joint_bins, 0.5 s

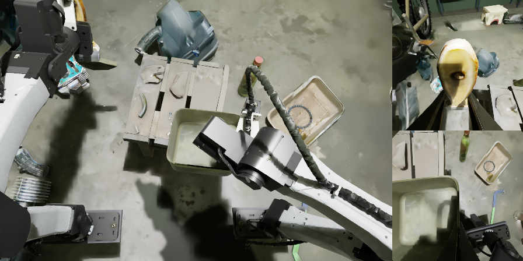R joints 55 66 64 -80 24 65, 168 -143 429, 41 -14 -90, -22 -98 5, 3. L joints -4 85 71 -18 -4 3, 454 242 490, 84 1 -54, -3 -100 -8, 39. Camera 4 1 1020, 33 -7 -94, -2 -100 7

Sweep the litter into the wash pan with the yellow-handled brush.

194 156 144 107 134 200 0 92 144 150 125 97 118 0
